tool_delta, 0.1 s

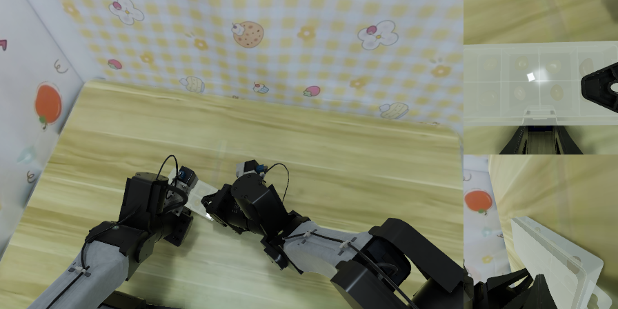R -91 685 199, -74 54 39, 47 84 -26, 0. L -148 709 181, 22 88 42, 88 0 -48, 28. Camera 723, -5 91 41, 100 5 0

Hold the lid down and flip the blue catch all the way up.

R495508508498502500500 L502499500500501500495
